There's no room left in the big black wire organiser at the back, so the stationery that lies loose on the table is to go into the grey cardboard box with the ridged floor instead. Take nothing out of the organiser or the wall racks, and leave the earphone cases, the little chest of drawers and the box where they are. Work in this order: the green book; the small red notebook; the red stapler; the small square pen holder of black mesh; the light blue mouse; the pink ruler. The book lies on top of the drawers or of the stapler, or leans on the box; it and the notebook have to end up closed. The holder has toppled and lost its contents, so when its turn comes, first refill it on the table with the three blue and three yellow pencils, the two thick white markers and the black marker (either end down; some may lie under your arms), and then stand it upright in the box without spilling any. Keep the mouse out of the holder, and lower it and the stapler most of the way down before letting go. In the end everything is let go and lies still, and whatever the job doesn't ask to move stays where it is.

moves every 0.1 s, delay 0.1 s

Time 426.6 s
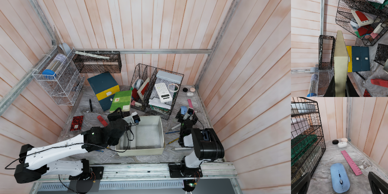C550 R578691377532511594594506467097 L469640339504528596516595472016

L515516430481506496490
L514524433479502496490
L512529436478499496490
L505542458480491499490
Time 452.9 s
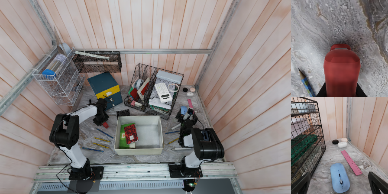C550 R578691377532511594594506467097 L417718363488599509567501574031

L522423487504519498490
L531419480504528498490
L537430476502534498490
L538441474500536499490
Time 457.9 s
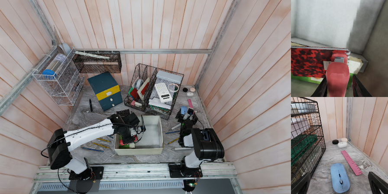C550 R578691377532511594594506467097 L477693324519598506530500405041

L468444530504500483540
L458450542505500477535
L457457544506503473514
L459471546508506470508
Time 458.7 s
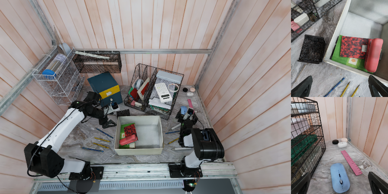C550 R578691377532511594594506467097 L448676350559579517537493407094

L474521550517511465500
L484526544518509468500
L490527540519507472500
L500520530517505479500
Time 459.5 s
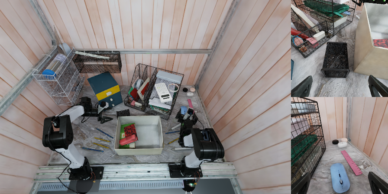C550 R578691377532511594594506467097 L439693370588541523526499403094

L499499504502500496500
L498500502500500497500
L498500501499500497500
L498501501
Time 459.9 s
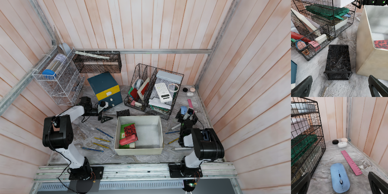C550 R578691377532511594594506467097 L439692371589539523525501403094

L498501501
L498500502
L499499501
L499499502
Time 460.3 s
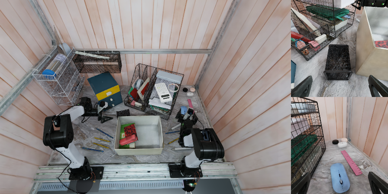C550 R578691377532511594594506467097 L439693371590538523525499403094

L500498502
L500498502
L500498501
hold
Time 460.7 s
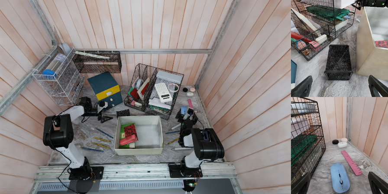C550 R578691377532511594594506467097 L439693371590538523525500403094

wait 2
L506510502
L513520505
L520532506
L523537506
L521535507
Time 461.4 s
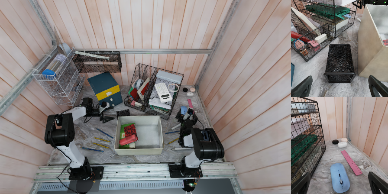C550 R578691377532511594594506467097 L443699372590537522524498403094

L514524509
L511520508503498502500
L509519506502498503500
L509520504501498503500
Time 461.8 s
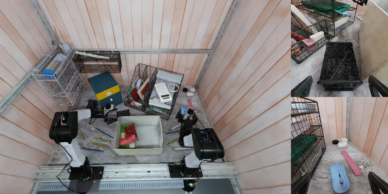C550 R578691377532511594594506467097 L447704374591535522524499403094

L509520503500498503500
L507518502500498503500
L507517502500498503500
L506516501500498503500
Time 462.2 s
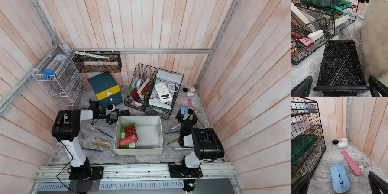C550 R578691377532511594594506467097 L449708375591535522524500403094

L507516501499498503500
L506515500499498503500
L504513500499498503500
L502511499499498503500
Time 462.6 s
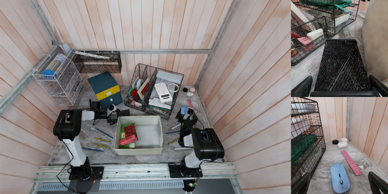C550 R578691377532511594594506467097 L450710376591535522524499403094

L501510499499499503500
L501510498499499503500
L501510498499499503500
L502508498500499503500
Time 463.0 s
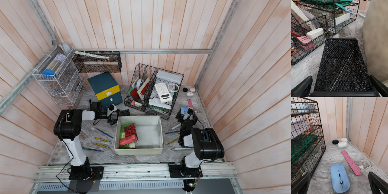C550 R578691377532511594594506467097 L450711376591536523525499403094

L502506499
L500503500
hold
hold
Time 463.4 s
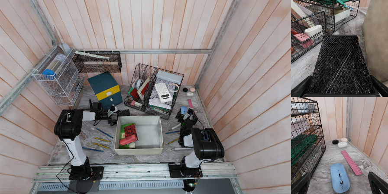C550 R578691377532511594594506467097 L451712375590538523525500403094

hold
L500499500500500500460
L501499500500500500460
L501499500500500500460
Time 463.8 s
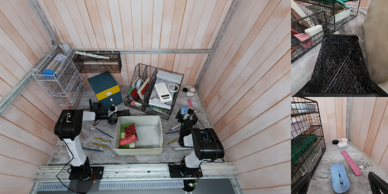C550 R578691377532511594594506467097 L451712375590538523525500403076

L500500500500500500460
L500500500500500500460
hold
L500488500
L500477500
L493464504501495503490
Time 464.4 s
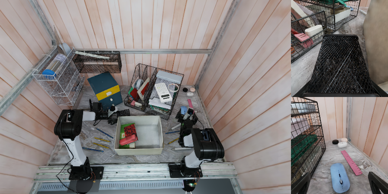C550 R578691377532511594594506467097 L451712375590538523525499403076

L487451509503491506490
L480443513505486513490
L474444514504483519490
L472456510500483525490
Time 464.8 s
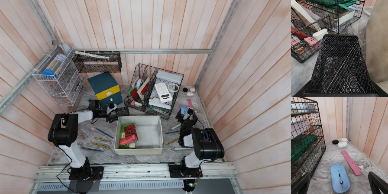C550 R578691377532511594594506467097 L448700377582547532534505406076

L472467505496485529490
L474480498492488532490
L477486491490492535490
L479489486488496536490
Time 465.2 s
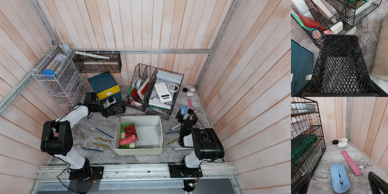C550 R578691377532511594594506467097 L440692380560569539544512411076

L479488484488498536490
L477490483487499535490
L476497482485500535490
L475503480482500536490
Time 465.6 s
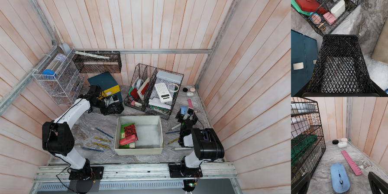C550 R578691377532511594594506467097 L437687378534589532541517410076

L475502479481500536490
L475500478481501535490
L475498477481501535490
L474502474481501534490
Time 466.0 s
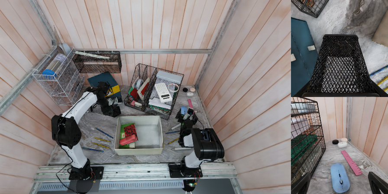C550 R578691377532511594594506467097 L434689376507598517534514407076

L474504473480501534490
L476512471481502531490
L479516473482503528490
L483518478487502520490
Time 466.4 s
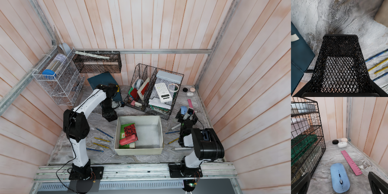C550 R578691377532511594594506467097 L431695370476597498528505404076

L485518483491501514490
L487517487494500509490
L491516493497500506490
L494510497499500504490
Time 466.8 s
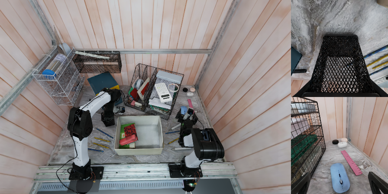C550 R578691377532511594594506467097 L428701366468594491527500404076

L496504498499500504490
L496502498
L497502497
L497502497
L497503497
L497502497
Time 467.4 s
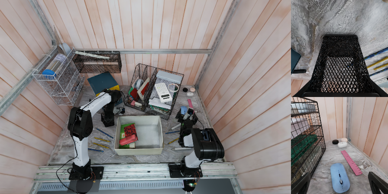C550 R578691377532511594594506467097 L428702366466594492526501404076

L497502497
L498502497
L498502498
L499502498
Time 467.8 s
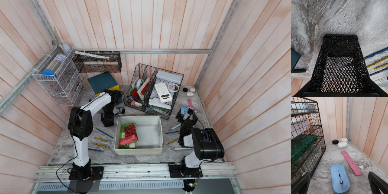C550 R578691377532511594594506467097 L427702366464593492526501404076

L499502498
L500501499499500500520
L501500500500500500520
L501500500500500500518
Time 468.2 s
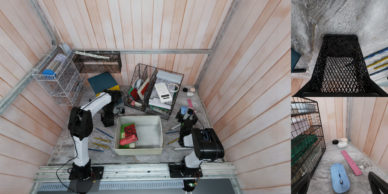C550 R578691377532511594594506467097 L427703366464593491526501404094

L501496501
L501493501
L501493501
L501493501
L501493501
L501493501
L501493501
L501494501
L501493501
L501494501
L501494500
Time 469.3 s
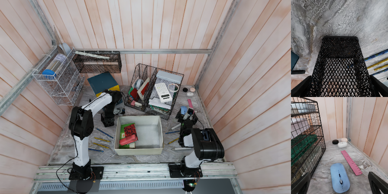C550 R578691377532511594594506467097 L427704367464593491527501404094

L500495499
L500496499
L500496499
L500497500
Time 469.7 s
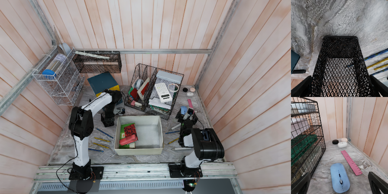C550 R578691377532511594594506467097 L428703366464593491527501404094

hold
hold
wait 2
L503490501501500496500
L507479502502500493500
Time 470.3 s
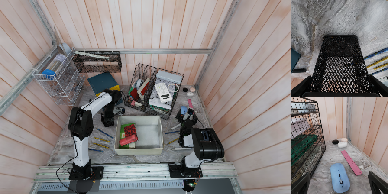C550 R578691377532511594594506467097 L428702366464593492526501404094

L511466502503500489500
L514460501503500485500
L512459499505498483500
L509461498506494482500
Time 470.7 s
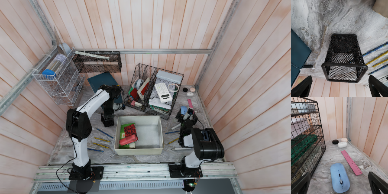C550 R578691377532511594594506467097 L431691369473596499526506404094

L499466500508486483500
L493470503509478484500
L488477505509472487460
L485482506508468488460
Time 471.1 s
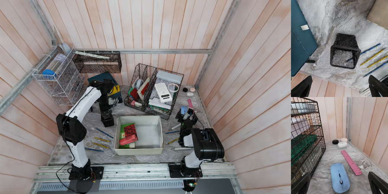C550 R578691377532511594594506467097 L429678369487599507542512410077

L483487505508466489466
L481489505509465490487
L480492504510464491493
L479496504510464491500
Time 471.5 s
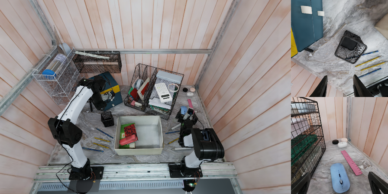C550 R578691377532511594594506467097 L422672368491599513570515430043

L478501505510464490500
L476503507511464490500
L475505508512464490500
L475506509513465490500
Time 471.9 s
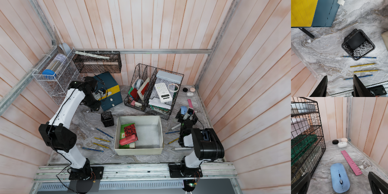C550 R578691377532511594594506467097 L413671365491598517590515459043

L473509511514465489500
L471512513514465489500
L468518518514465488500
L467523522514465488500
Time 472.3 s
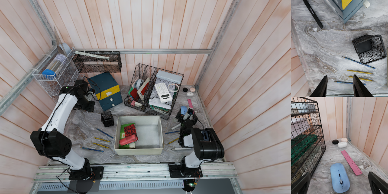C550 R578691377532511594594506467097 L404674363491597522599510493043

L464533534512466488500
L461540545510467489500
L466546562507473492500
L471554573503478494500
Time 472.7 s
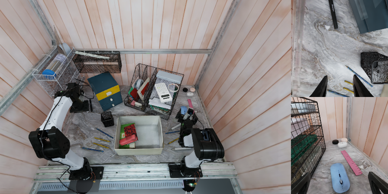C550 R578691377532511594594506467097 L392684369491596525596502527043

L478551573502485496500
L478542568504489499500
L480532550504492500500
L482527537504494500500
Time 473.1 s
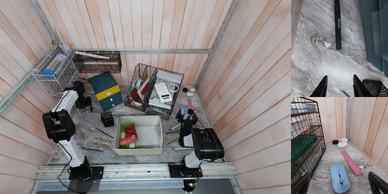C550 R578691377532511594594506467097 L388697386491597521593500536043

L486521523503495500500
L489516516503496500500
L491512513502497501500
L491511512502498501500
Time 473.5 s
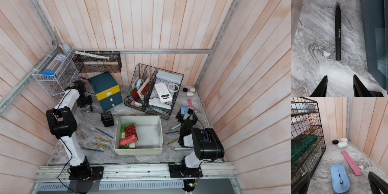C550 R578691377532511594594506467097 L386700391491597522592500539043

L491512512502498501500
L492514510
L493512508
L494507505
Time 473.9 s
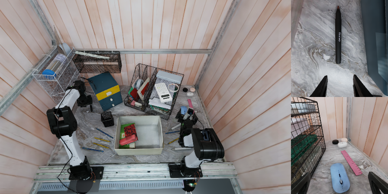C550 R578691377532511594594506467097 L385702393491597523592500540043

L497502503
L498500502
L500500500
hold
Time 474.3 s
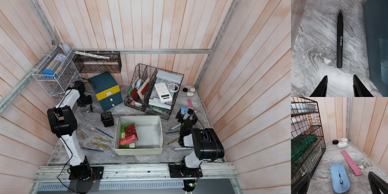C550 R578691377532511594594506467097 L384702394490596524592500540043

L501501498
L501501498
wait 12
L500511501
L500523502
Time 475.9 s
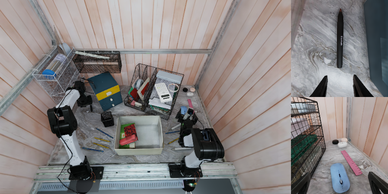C550 R578691377532511594594506467097 L384703394490597524592500540043

L499534504
L498539509
L497535512
L496529513504500500500
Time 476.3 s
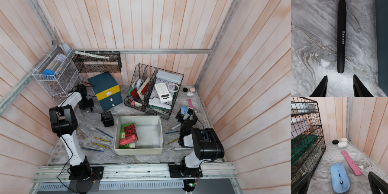C550 R578691377532511594594506467097 L384715392491597520592500540043

L497520513504500500500
L497515512504500500500
L498510510504500500500
L498507506
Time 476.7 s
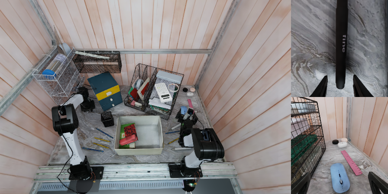C550 R578691377532511594594506467097 L384720394490597523592500540043

L498504505
L498502505
L499502505
L499502504
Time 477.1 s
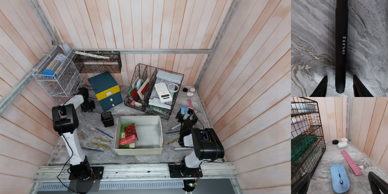C550 R578691377532511594594506467097 L384720395490597524592500540043

L499502503
L499503502
L500502501
hold
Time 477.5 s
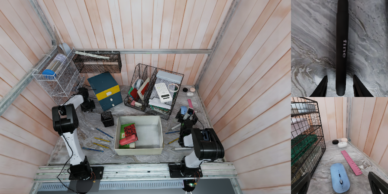C550 R578691377532511594594506467097 L383720395489596525591500541043

hold
L500501500500500500460
L500500500500500500460
L502500500500500500479
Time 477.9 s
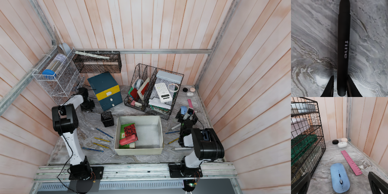C550 R578691377532511594594506467097 L382720395489596525591500541016

L503500500500500499486
L503500500500500499486
L503500500500500500486
L503500500
L502500500
hold
L501489500
